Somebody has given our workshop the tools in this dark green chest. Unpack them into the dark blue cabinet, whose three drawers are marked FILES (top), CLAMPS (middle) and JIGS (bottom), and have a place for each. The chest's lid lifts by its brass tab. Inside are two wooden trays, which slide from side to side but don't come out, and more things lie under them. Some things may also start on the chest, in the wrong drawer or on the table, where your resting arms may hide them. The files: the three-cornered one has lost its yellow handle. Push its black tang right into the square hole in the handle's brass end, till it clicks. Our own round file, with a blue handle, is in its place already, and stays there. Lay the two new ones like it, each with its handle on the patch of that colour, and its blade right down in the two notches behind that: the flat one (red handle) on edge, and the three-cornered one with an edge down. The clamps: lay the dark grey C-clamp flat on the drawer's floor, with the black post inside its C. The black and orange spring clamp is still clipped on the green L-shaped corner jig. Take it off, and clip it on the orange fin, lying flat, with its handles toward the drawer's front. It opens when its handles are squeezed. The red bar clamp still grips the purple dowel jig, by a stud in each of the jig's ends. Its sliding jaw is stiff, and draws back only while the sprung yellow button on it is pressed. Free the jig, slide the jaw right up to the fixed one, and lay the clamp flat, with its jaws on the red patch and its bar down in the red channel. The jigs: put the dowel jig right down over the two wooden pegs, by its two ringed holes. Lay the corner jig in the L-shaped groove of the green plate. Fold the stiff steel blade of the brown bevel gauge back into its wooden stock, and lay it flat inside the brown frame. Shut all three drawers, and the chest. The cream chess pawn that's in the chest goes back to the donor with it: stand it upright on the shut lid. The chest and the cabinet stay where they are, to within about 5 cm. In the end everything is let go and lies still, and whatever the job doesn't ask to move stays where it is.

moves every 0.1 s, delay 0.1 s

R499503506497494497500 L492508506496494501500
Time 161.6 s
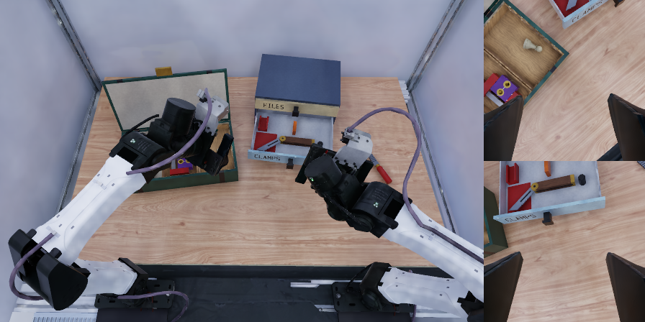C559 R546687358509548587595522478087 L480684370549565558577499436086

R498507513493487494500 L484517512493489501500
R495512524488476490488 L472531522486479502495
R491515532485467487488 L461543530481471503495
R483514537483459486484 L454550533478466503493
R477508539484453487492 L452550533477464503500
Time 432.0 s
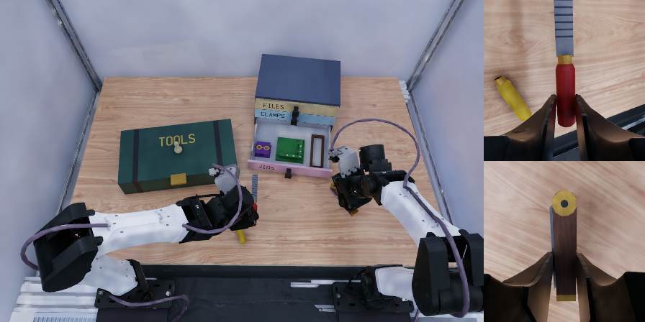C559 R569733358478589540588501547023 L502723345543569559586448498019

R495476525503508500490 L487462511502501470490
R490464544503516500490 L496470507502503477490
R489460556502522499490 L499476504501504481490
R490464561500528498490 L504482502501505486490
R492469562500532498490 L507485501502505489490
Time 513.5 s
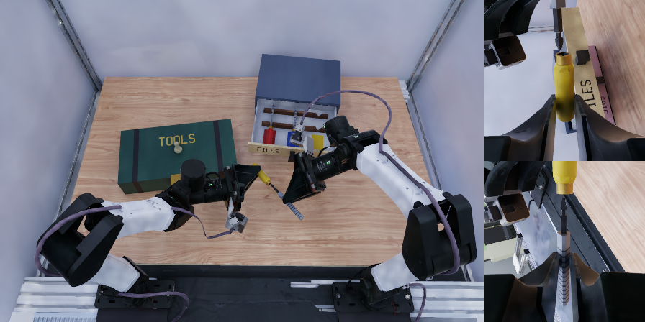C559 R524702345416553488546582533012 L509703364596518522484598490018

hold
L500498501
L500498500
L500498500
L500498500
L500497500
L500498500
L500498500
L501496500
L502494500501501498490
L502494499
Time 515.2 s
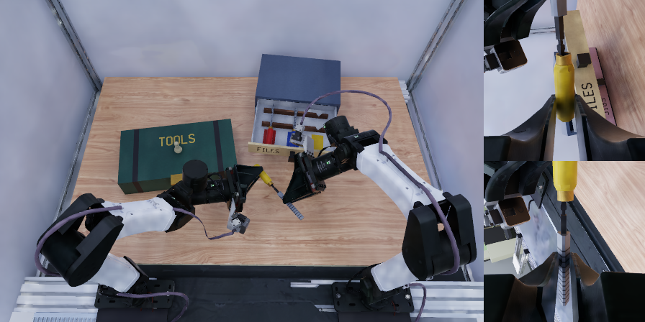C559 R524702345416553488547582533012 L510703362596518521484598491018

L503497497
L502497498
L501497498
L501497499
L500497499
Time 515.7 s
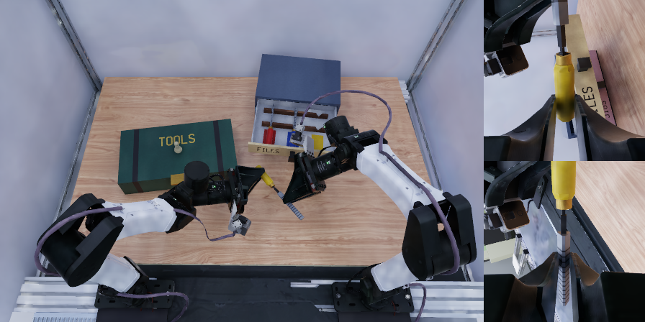C559 R524702345416553488547582533012 L511703362596518521483598491018

L500497499
L500497499
L500497500
L500497500
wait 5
L501499498
L502499496500499499490
L504499493499499498490
L506499490498498498490
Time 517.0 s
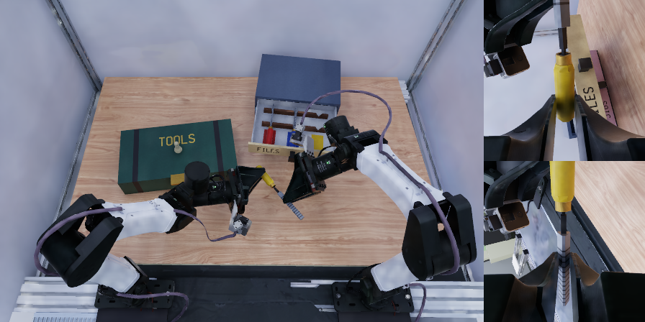C559 R524702345416553488547582533012 L512703361596518521484598491018

L506499490499498497490
L505499491
L503499494
L504499493
L506499490
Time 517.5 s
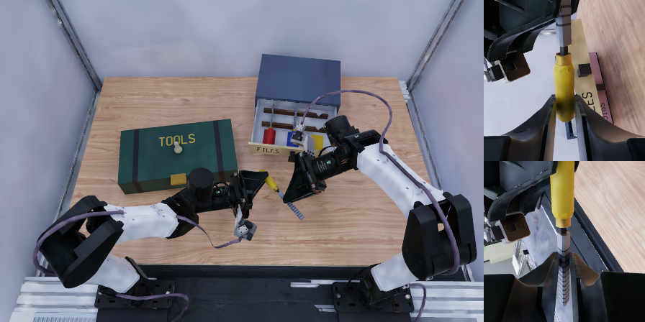C559 R524702345416553488547582533012 L513703359596517524485598490018

L506499490
L505499491
L503499493
L503499493
L503499493
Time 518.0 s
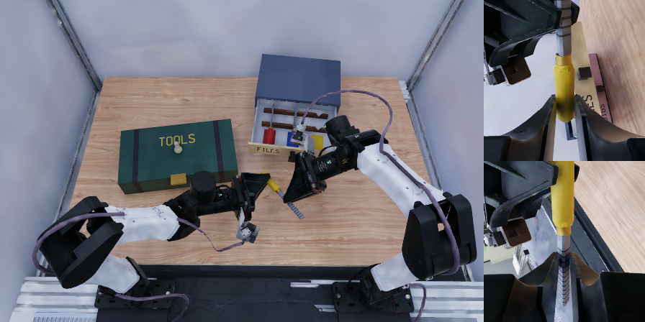C559 R524702345416553488547582533012 L515703357595517524485598490018

L503499493
L503499493
L503499494
L503499494
L503499495
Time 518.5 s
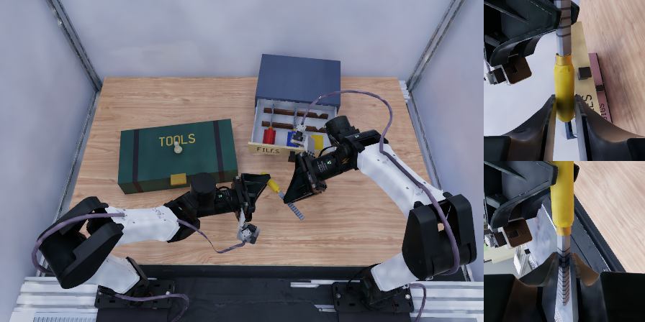C559 R524702345416553488547582532012 L515703357595516525486598489018

L503499495
R499501502 L503499496
R499501502 L503499496
R499500502 L503499496
R499501502 L503499496
R499501502 L502499496
R499501502 L502499497
R499500502 L502499497
R499501502 L502499497
R499501502 L502499497
R499500502 L502499497
R499501502 L502499497
R500500501 L501499499500501500490
R500500501500500500490 L500499500500500500490
R500500501500500500530
R500500501500500500530
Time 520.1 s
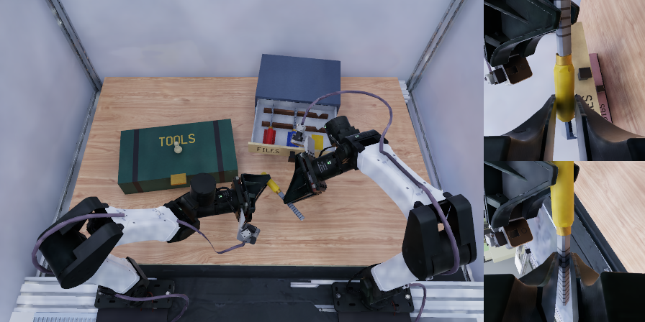C559 R524702345416553488547582532013 L515702356596516525486599490018

R500500501500500500526
R502501498 L491505514498493502490
R503501497497501499500 L488508519498491503490
R503501497497501499500 L489508519498491503490
R503501497497501499500 L491507515498492503490
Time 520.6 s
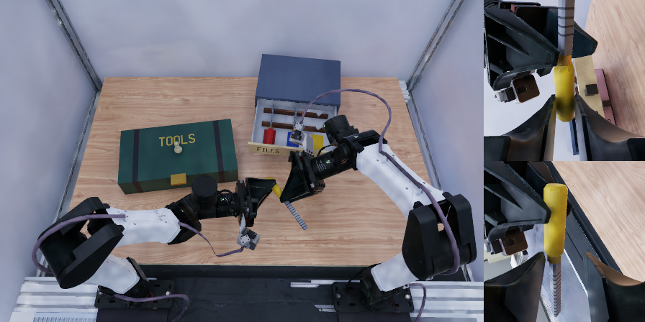C559 R523702346415552489546582535041 L517700352598513518488599492018

R508496500497500499500 L494507510498494503490
R513490505497500499500 L497506505498497503490
R521482514498501500500 L498504502
R526477521499502501500
R524481520499506504500 L500497500493499497490
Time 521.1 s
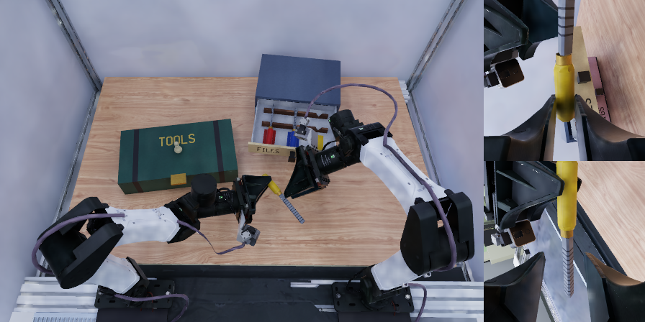C559 R527698349415552490547582533041 L515703355596517523485598489018

R519486516500510508500 L501494500485497494490
R513491514500513511500 L501492500472495489490
R509492515502515512500 L501490500463493486490
R507490519504517513500 L501489500456492483490
R506488523506518514500 L501490500452492482490
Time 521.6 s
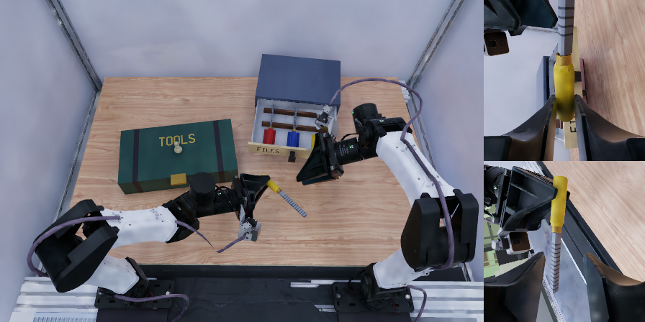C559 R534694356411545502544586526041 L515702356596515525495594465017

R506487526507519515500 L501491501449492482490
R506487528507520515500 L501493501448492482490
R505487530507520514500 L501493501448492481490
R504485532508520514500 L500494499448493481490
R501484532509520514500 L500494499448494480490
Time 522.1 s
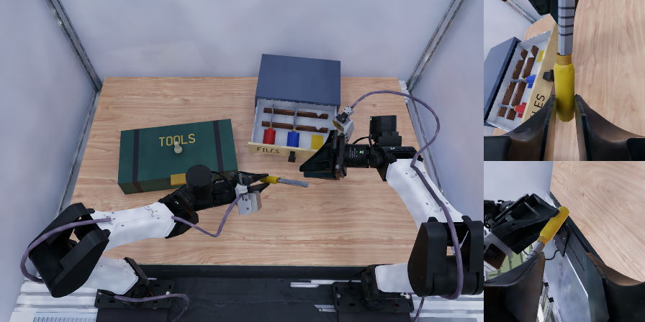C559 R536693362408530525535592519041 L514699357595511529518558420018

R500484532509520513500 L501492499448494479490
R497483531509520511500 L502490498449495478490
R495482532510521510500 L503489497450496477490
R492484528510519508500 L503488497450497477490
R489486524509518508500 L504488497451497476490
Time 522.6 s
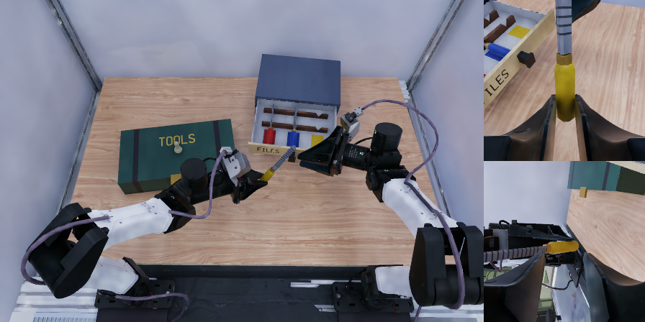C559 R534691369411517542525595516041 L512699358593509535536496407018

R489487522508516507500 L505488497452498475490
R490489521507516506500 L506489497452499474490
R491492520506516505500 L505490496452499474490
R491495520505515505500 L504491496452500474490
R492498519504515505500 L503493494455500475490
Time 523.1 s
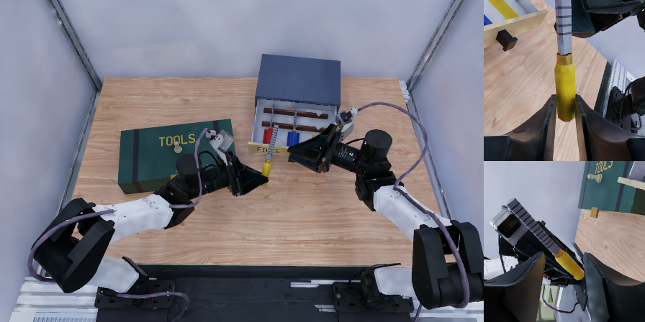C559 R528688372414509551520596518041 L512696359592505539533436431018

R493499519504514505500 L502496493458501476490
R495499518504514504500 L501500492464501480490
R497498517504513503500 L501500493470501483490
R500497515504512503500 L500499495479501487490
R502498514504511502500 L500499496485501490490
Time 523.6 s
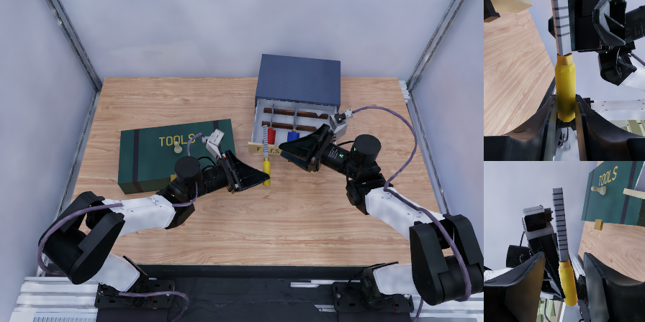C559 R523688374418505557518597518041 L512694358591502541515406470018

R504500512503509502500 L500502497491501494490
R504501511503508502500 L500504497495501497490
R504501510503507501500 L499506497
R504501509503507501500 L499507497
R504500508503506501500 L499508497
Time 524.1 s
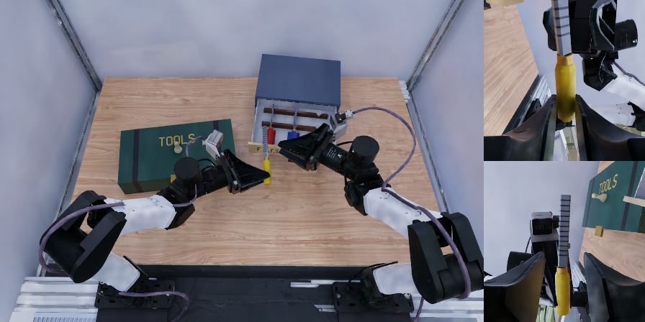C559 R523688376420504560518597518041 L512693358591500541508402480018

R503498506502505501500 L499508497
R502498504502503501500 L500507497
R501498502 L500504498
hold
hold
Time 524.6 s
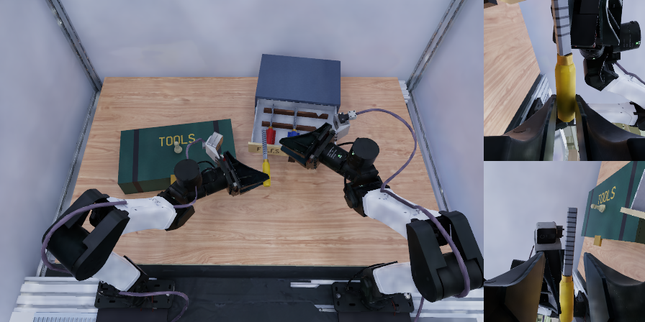C559 R524688378423501564518596520041 L512695358591500541509402481018

R499502499
R499502499
R499502499 L501502499
L500502499
hold
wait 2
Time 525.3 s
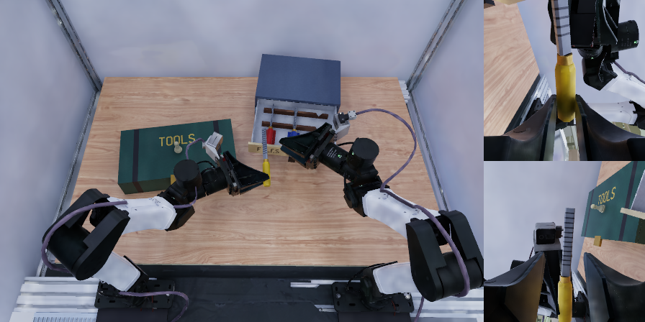C559 R524688378423501564518596520041 L512694358591499540508402480018

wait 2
R495502501498500500500
R491504504497501500500
R485505506496501500493
R484504509496503501493
R486500511498503501494
R489494512500504501500
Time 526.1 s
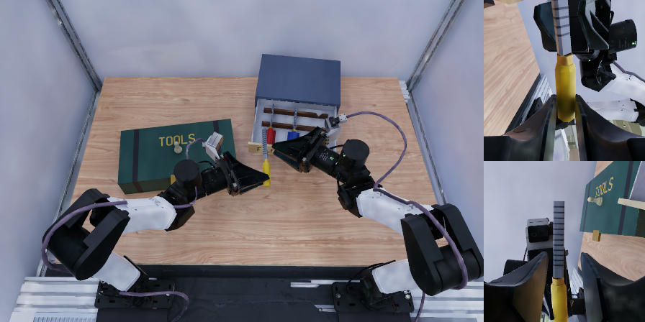C559 R519692377422505562518597515034 L512694358592499540508402480018

R491489512502504501500
R492485512504504502500
R492485511504503502500
R492486510504502501500
R490486509504502501500 L502499499
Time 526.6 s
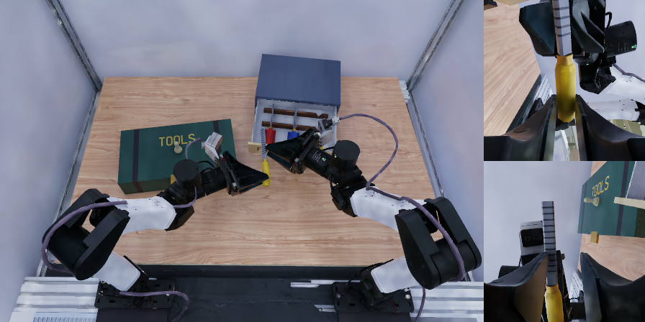C559 R515694378423507564519598512034 L512695358591500541509402480018

R491485508505501501500 L502498499
R493486507504501501500 L502498498
R494486506504500501500 L503498497
R494485505504500502500 L503497496
R494485505504500502500 L503497496
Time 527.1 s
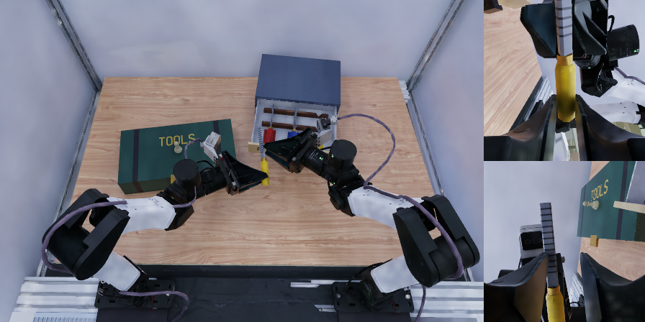C559 R514694379424507565519598511034 L511695359591501542510402481018

R494485504504499502500 L502497496
R495486503504499501500 L502497496
R497489501504499501500 L502497497
R502494502 L500497502
R504498502 L498497506
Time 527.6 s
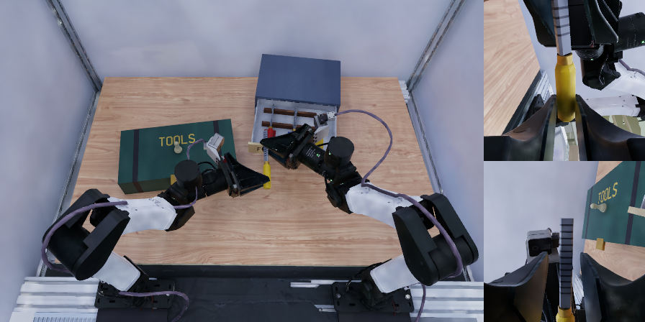C559 R512691380424504565518597514034 L512695357592501538509402480018

R503499501 L498498506500497499490
R502500500 L498497506500497499490
R502500500 L498498506
R502501500 L498498505
R502501500 L499498504
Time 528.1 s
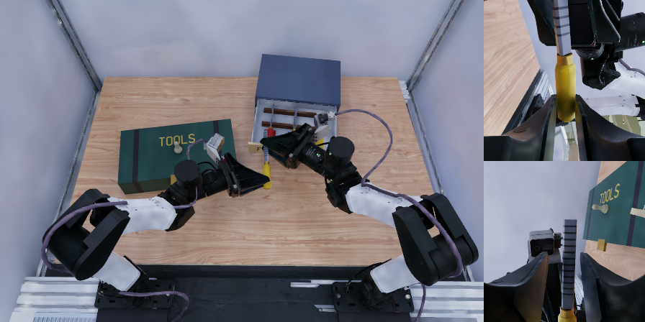C559 R512690380424503565517597515034 L512695356592500538509402480018

R502501500 L499498503
R502501500 L499499503
L499499503
hold
hold
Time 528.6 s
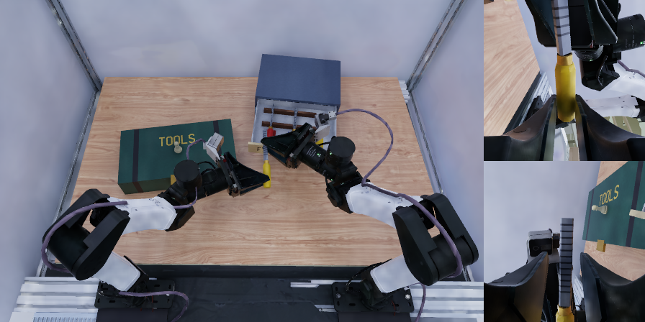C559 R512690380424503565518597516034 L512695357592500539508402480018

hold
R500501499499500500467
R500501499499500500467
R500501499499500500480
R500501499499500500490
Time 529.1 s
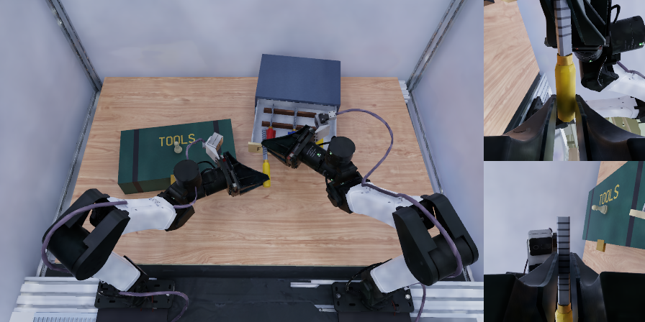C559 R512690380424503565518597516012 L512695357592500540508402480018

R500501499499500500490
R500501499499500500490
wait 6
R500502499
R500502499
R500502499
R500502499
hold
hold
hold
L500501500500500500529
L500500500500500500529
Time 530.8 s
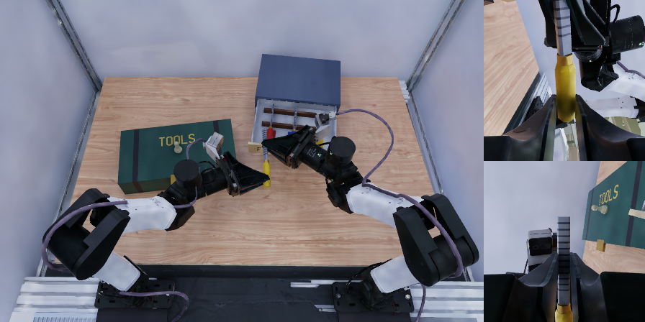C559 R513690380424503565518597515012 L512695357592500539508402480018

L500500500500500500526
R499497501 L500502499
R499495501 L500503498
R499495501 L500503498
R499495501 L500503498
R507497508501503494490 L493503495
R515499515499505487490 L485503493
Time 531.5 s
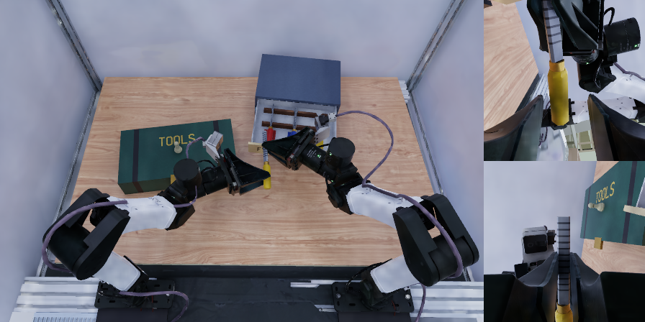C559 R513692380424505565518597513012 L512694358592499540507402480045

R528503527497510475490 L471503488
R540503537496514466490 L460501482
R547510541493515459490 L455499481
R552523540488516454490 L454502481499504501500
R555534537484514451490 L458508483497505502500
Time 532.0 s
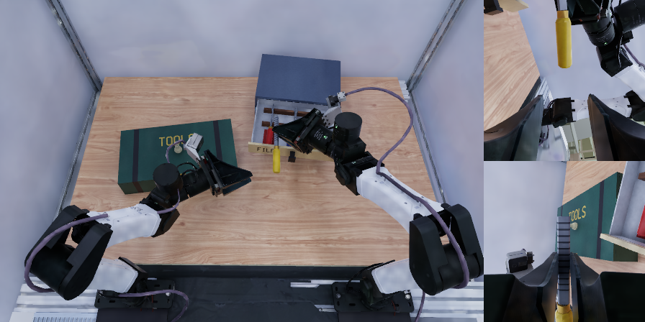C559 R522687390436524573545589510012 L499692357589496545507403477045

R557544535480512449490 L461514482495506503500
R558549532477508447490 L470514481495508503500
R560547527475505447490 L477514481494508503500
R561541524475502448490 L488513482494508503500
R562536520474500448490 L496513483494508502500
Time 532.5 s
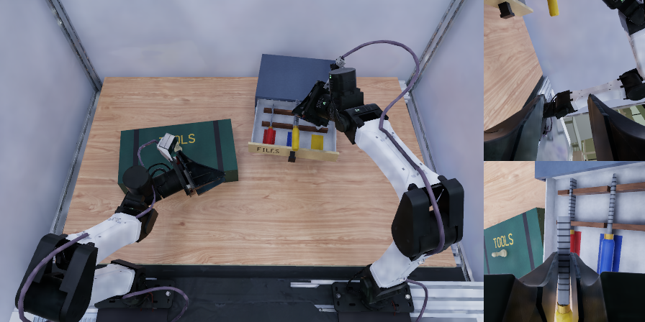C559 R537692408467561572584554492012 L485691357589495546507403476045

R559535514475499452490 L500514485494507502500
R556535508475499456490 L501514488494505502500
R545536495480499467490 L500514490494504502500
R535534488485500477490 L500514491494503502500
R526528485489501485490 L500512493495502501500
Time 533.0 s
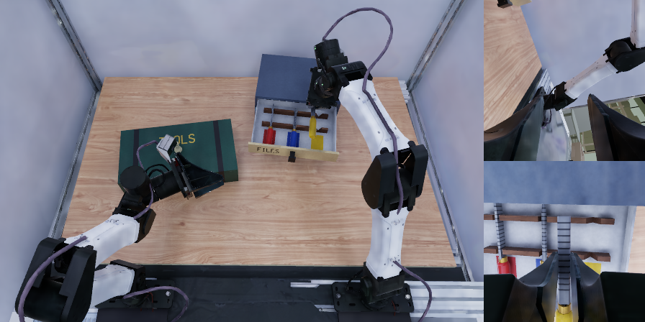C559 R549700418498582558599511488012 L484692354591497542507403477045

R520521489493501490490 L500507495497501501500
R516514493495501492490 L500502498
R515511494496501494490
R514507496497502494490 L500498500
R514506497498502494490 L500498500
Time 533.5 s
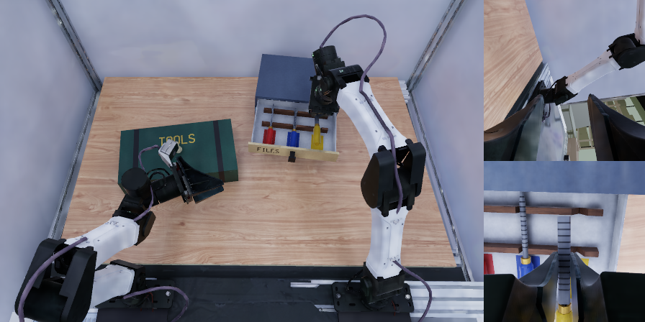C559 R552705416503585553599504488012 L484694353592500540508402481045

R513506497498502495490 L500498501
R513506497498502495490
R511504497498502495490
R509502498499501496490
R505501498
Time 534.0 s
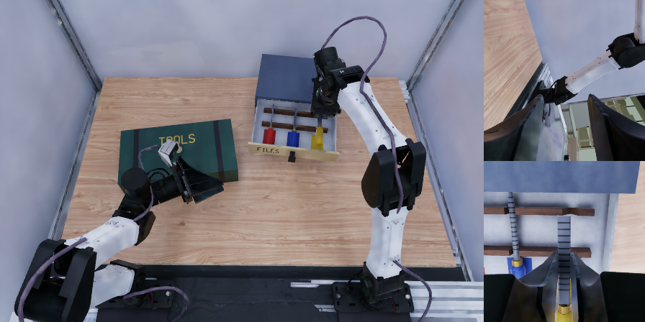C559 R554706415506585552599501487012 L484694353592500540508402481045

R502501497
R500501497
R500501498
R499501498
hold
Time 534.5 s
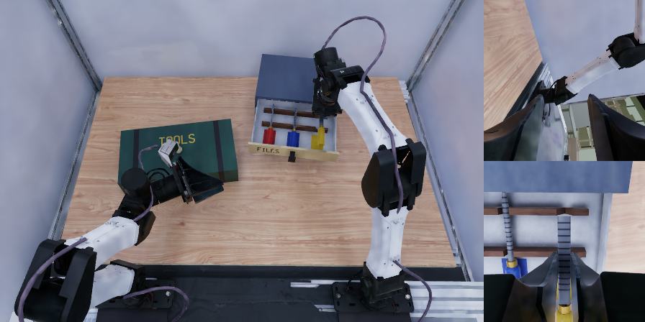C559 R555706415508585552599499487012 L484694353592500540508402481045

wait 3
R499503502499500501490
R499506503
R500510507498501501490
R500514510497501502490
R501517515497501502490
R500516518
R498514516502500502490
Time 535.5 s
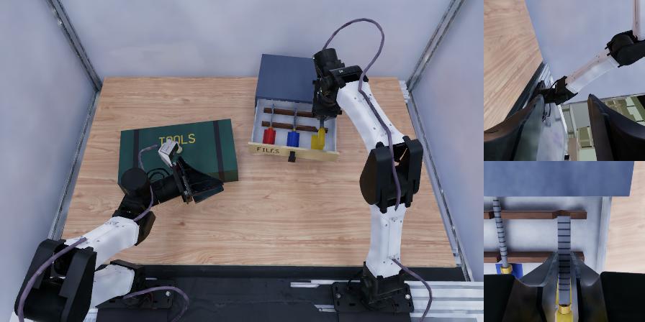C559 R557710416509587549599497486012 L484694353592500540508402481045

R496512513506499502490
R495508511507499502490
R495507509509499501490
R498498508510499501490
R499496506510499500490
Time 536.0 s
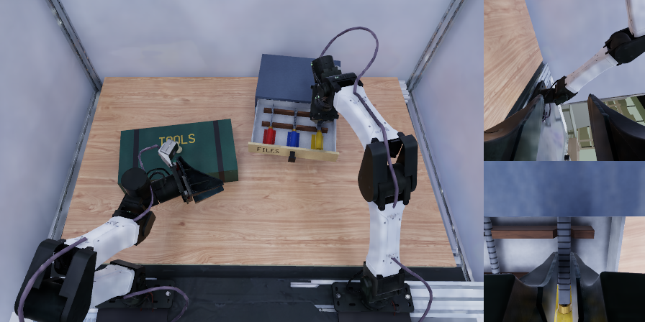C559 R556718419508586550599499486012 L484694353592500540508402481045

R499497505509500499490
R499500505508500499490
R499499505507500498490
R500501505506500498490
R500502505505500498490
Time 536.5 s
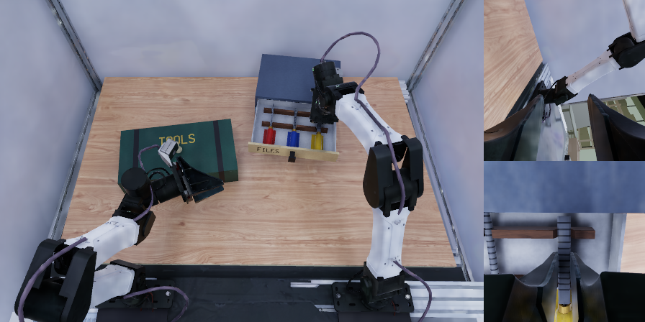C559 R556718419508582556599500486012 L484694353592499540508402480045

R499503505505500498490
R499503504504500498490
R499503503503500498490
R499503503
R499503502
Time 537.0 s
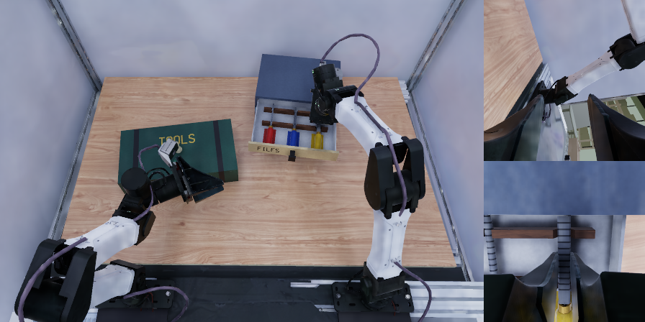C559 R556718419508580559599500486012 L484694353592499540508402480045

R499503502
R499503502
R499502501
R500502500
R500502500
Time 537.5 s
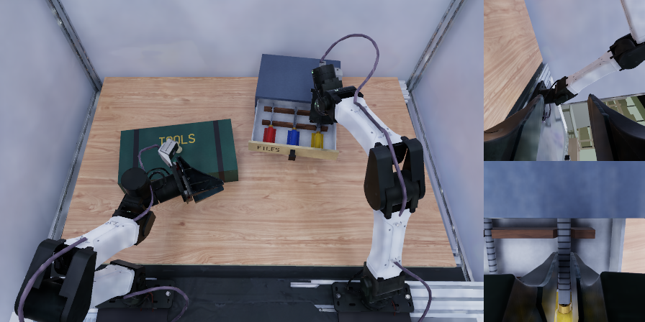C559 R556719420509579560599500485012 L484694353592499540508402480045

R500502499
R500502499
R500502499
R500502499
R500502499
R500502499499500500518
R500502499499500500518
R500502499499500500516
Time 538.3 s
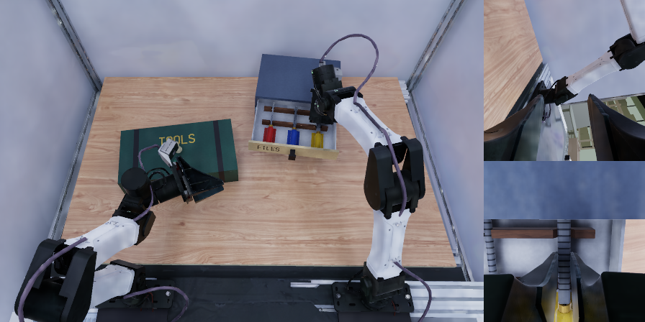C559 R556719420509579560599499486020 L484694353592499540508402480045

hold
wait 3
R499494500
R499488500
R498474497
R497460495
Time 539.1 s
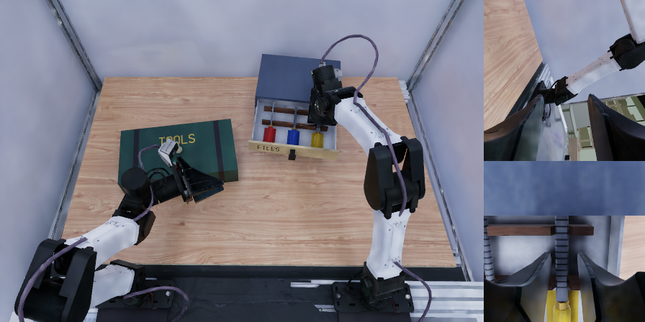C559 R557719419510580559599498486028 L484694353592499540508402480045

R497457497503500502500
R498459496503500502500
R498470495503500502500
R497473497504500502500
R497474500505500502500
